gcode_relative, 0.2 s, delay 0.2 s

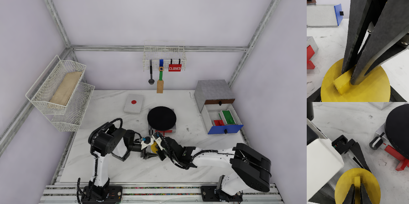R 228 20 74, 54 51 -67, 68 -73 0, 9. L 228 27 36, -2 -97 -22, -100 2 1, 72. Camera -126 54 890, 65 -1 -76, 0 -100 1

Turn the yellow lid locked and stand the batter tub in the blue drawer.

T1 G91 G1 X0.5 Y0.4 Z-0.1 A-0.1 B-0.1 C-0.1 S2.0
T2 G91 G1 X0.8 Y0.3 Z-0.6 A0.3 B0.2 C0.2 S92.4
